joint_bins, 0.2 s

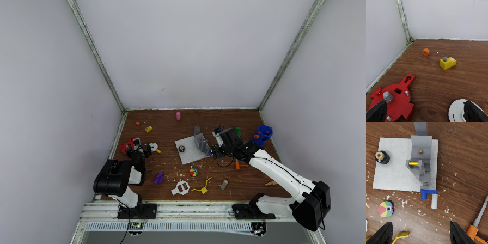R joints 35 72 61 -45 6 14, 274 -126 184, 51 24 -83, 36 -93 -5, 71. L joints -2 92 10 69 -19 1, 353 346 98, 94 28 -21, 26 -96 -10, 94. Camera -130 49 910, 64 2 -77, 0 -100 -2

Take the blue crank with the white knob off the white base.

125 132 118 141 126 127 190 128 128 128 128 128 128 255
